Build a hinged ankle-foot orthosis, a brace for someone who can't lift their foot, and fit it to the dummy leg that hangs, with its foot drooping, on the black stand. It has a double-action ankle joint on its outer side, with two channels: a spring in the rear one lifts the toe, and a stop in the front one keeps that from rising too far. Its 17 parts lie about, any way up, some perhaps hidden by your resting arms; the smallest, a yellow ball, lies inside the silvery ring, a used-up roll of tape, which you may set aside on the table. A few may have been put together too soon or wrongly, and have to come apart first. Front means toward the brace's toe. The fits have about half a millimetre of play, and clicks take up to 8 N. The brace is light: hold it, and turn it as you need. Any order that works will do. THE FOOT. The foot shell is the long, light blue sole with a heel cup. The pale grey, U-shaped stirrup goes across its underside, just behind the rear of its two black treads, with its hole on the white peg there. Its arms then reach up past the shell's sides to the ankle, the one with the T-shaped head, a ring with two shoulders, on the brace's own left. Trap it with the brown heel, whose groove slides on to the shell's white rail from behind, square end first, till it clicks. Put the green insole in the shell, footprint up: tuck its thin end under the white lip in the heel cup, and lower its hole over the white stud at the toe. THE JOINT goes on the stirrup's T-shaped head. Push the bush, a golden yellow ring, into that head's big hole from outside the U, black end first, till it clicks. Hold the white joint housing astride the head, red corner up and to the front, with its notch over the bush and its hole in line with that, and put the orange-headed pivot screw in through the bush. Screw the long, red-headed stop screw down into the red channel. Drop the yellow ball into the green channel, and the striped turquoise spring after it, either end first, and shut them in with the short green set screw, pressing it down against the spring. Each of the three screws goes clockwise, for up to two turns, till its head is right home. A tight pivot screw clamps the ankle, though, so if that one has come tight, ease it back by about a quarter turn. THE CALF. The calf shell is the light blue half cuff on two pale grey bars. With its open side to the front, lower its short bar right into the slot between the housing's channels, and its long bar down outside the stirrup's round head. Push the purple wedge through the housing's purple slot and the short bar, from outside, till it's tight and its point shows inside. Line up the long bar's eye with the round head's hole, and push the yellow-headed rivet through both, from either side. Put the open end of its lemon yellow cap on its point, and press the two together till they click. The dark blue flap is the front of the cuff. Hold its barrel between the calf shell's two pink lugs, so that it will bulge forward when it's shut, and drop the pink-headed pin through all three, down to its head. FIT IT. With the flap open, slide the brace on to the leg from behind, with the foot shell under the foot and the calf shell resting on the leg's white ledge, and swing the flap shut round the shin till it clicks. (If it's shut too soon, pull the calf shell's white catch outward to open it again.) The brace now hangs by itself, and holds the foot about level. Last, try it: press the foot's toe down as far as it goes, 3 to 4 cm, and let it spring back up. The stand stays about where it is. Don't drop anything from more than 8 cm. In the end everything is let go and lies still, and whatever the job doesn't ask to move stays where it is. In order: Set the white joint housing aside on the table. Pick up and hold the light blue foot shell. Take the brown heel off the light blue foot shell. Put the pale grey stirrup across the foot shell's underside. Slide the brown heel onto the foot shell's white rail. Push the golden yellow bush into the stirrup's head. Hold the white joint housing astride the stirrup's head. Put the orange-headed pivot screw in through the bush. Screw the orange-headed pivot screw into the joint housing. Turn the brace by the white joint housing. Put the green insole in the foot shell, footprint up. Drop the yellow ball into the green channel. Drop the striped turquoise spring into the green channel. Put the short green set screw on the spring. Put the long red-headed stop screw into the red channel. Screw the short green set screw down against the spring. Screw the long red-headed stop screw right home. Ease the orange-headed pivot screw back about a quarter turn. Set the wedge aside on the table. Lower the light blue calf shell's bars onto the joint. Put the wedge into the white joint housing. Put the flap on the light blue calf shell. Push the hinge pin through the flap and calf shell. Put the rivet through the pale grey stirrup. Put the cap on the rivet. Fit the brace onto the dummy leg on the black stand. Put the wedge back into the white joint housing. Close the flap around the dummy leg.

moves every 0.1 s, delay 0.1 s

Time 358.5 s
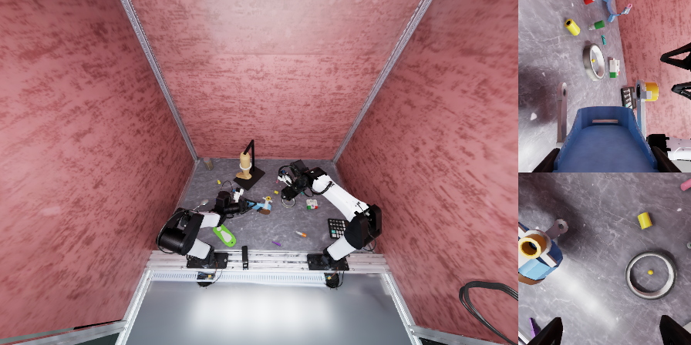C549 R542680361468593520575512565081 L495693351591529529534408484068

R533512504498513497500
R535513506499515496500
R537514507500516496500
R535513506500515496500
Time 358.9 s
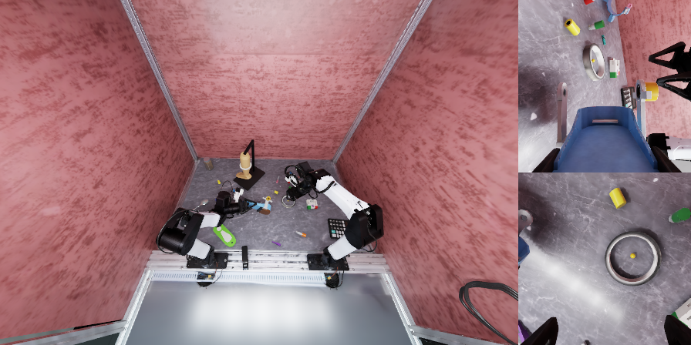C549 R552686362474594520584512552081 L495693351591529529534408484068

R537513505500516495500
R538513504500517495500
R534512502499515496500
R537513499499516495500 L499500495500506500490
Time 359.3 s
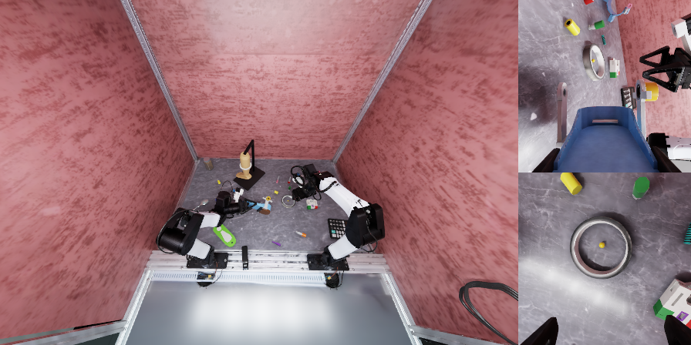C549 R563693364481596521592510537081 L495693351591529529534408484068

R538514498499517495500 L498500489500511500490
R535513496499516495500 L498500486500513500490
R536512496499516495500 L499498484500516500490
R533510496499515496500 L501494484501517499490
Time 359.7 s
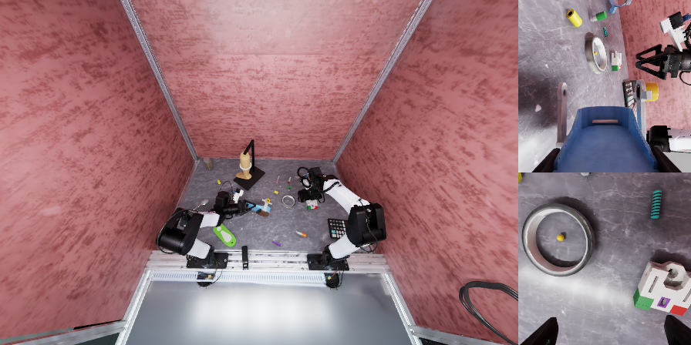C549 R573699363488597520597508522081 L494695348592530523535408482068

R532510495499514496500 L502493484501517498490
R526508495499511496500 L501493485500515498490
R521506495499509496500 L501494484499515498490
R518505495499507497500 L500494485498514497490
